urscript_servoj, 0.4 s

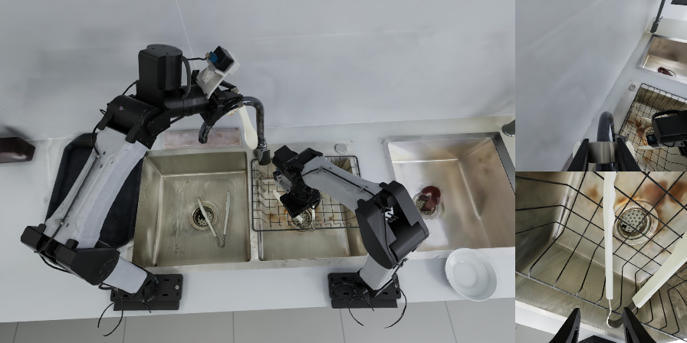R joints 35 107 70 -64 -7 2, 215 -131 47, -24 -2 -97, 53 -84 -12, 42. L joints -25 99 108 -42 26 21, 406 39 373, 50 -72 -48, -84 -53 -8, 26. Camera 10 -13 885, 37 0 -93, -1 -100 -1
servoj([0.6176, 1.8733, 1.2145, -1.1241, -0.1247, 0.0274]) # right
rq_move(143) # right
servoj([-0.4381, 1.7224, 1.8850, -0.7303, 0.4625, 0.3620]) # left
rq_move(185) # left

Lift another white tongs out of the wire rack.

servoj([0.6024, 1.9328, 1.1257, -0.9192, -0.1388, 0.0243]) # right
rq_move(142) # right
servoj([-0.4377, 1.6981, 1.7773, -0.6275, 0.4626, 0.3610]) # left
rq_move(202) # left
